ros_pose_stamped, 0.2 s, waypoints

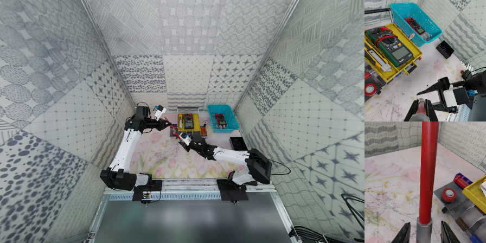R 269 60 184, 54 75 -39, 83 -55 9, 35. L 310 141 347, 34 -83 -45, -70 -54 46, 10. Camera -113 57 887, 63 -1 -77, -1 -100 0
right_pose: {position: {x: 0.2689, y: 0.0602, z: 0.1840}, orientation: {x: -0.722, y: -0.414, z: -0.506, w: 0.226}}
right_gripper: {position: 0.0353}
left_pose: {position: {x: 0.3097, y: 0.1411, z: 0.3467}, orientation: {x: 0.810, y: -0.265, z: 0.340, w: 0.398}}
left_gripper: {position: 0.0101}

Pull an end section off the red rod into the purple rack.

right_pose: {position: {x: 0.2681, y: 0.0636, z: 0.1938}, orientation: {x: -0.730, y: -0.415, z: -0.494, w: 0.224}}
right_gripper: {position: 0.0360}
left_pose: {position: {x: 0.3095, y: 0.1410, z: 0.3467}, orientation: {x: 0.809, y: -0.265, z: 0.340, w: 0.399}}
left_gripper: {position: 0.0000}
